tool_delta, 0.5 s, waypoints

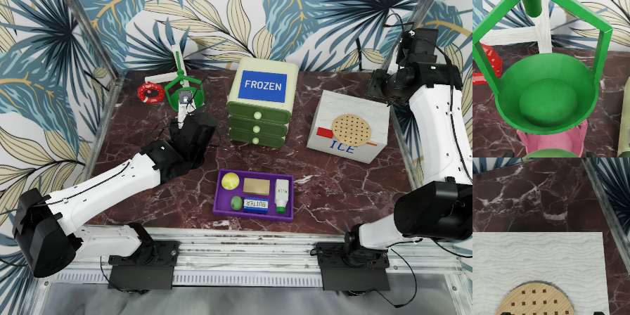R 387 556 510, 19 77 60, 95 1 -32, 50. L -144 597 454, -17 40 90, 99 7 15, 42. Camera 844, -2 88 48, 100 2 0

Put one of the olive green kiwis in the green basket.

R500500500500500500501 L519496499505507490497
